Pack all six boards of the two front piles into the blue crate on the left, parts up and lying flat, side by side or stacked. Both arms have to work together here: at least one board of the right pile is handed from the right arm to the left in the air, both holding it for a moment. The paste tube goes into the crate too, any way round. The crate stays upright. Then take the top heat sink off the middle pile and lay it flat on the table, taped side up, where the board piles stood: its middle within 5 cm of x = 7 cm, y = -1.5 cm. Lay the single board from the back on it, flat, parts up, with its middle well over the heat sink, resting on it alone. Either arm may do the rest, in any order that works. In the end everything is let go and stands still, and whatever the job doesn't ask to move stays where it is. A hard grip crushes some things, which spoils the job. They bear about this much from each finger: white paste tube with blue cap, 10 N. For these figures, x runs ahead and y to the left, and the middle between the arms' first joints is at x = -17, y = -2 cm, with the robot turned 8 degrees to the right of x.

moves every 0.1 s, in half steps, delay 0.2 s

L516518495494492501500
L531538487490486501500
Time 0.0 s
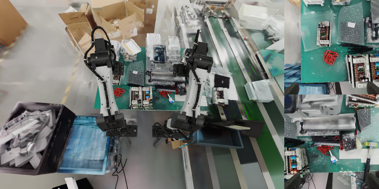C563 R561653365500589546600502495094 L461651368502587549600500496094

L568570476480482500492
L589582466480476498492
L605588463480478498490
L607590463480476498494
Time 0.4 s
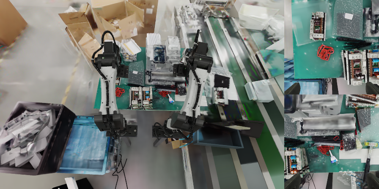C563 R561653365500589546600502495094 L472662365503593538600499496087

L598594473480480500492
L589600482482484500495
L558602493488486501500
L534600499496488502500
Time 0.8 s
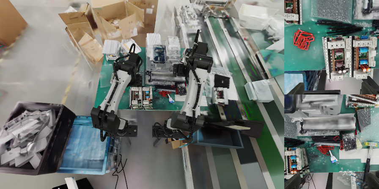C563 R561653365500589546600502495094 L491678358503597524600498498077

L510574501500490502500
L500552502502492504500
L499524506504494502500
L498512504
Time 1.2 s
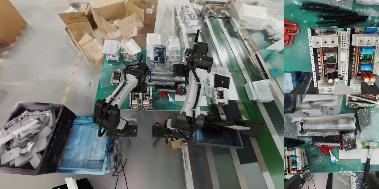C563 R561653365500589546600502495094 L495693356501598518600499501077

L498504502
L496504500
L496504496
L495504494
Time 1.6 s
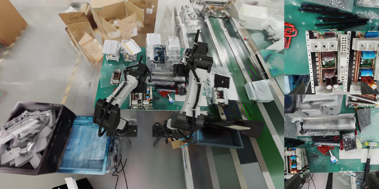C563 R561653365500589546600502495094 L495694357501598520600498502077

L495504494
L496502496
hold
hold
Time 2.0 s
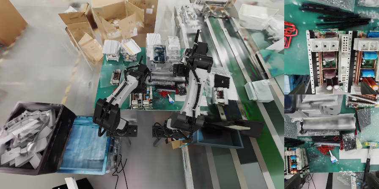C563 R561653365500589546600502495094 L495695356500598520600500503077

hold
hold
L502514504502500502500
L503532510506500503500
L503548508505500506500
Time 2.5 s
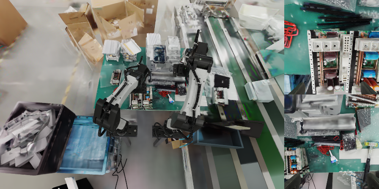C563 R561653365500589546600502495094 L495695356499598520600500503077

L503552508505500506500
L503542508502500504500
L503536506500500504500
L503522508
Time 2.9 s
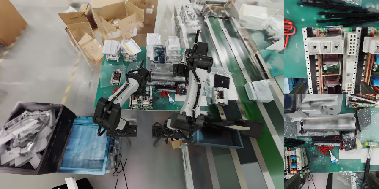C563 R561653365500589546600502495094 L494703355496598520600504502077

L505514506
L503508506
L503508506
L500508504
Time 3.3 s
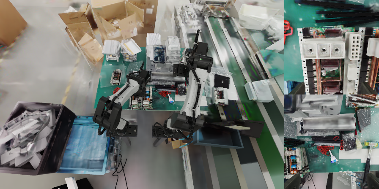C563 R561653365500589546600502495094 L494704355495598521600504503077

L500508504
L500508502
L500504502
hold
